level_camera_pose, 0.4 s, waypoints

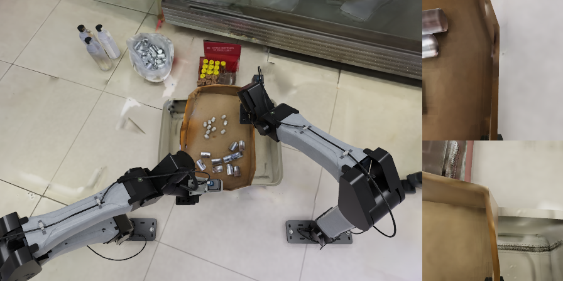R 113 734 387, -3 80 60, 100 3 0, 4. L -43 746 122, 61 79 4, -2 6 -100, 5. Camera 851, -3 94 35, 100 3 0
R528684347497580560600503500004 L489686281561579504498506400005

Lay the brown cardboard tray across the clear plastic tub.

R528682346496580560600504501041 L489685280561579503498505400042
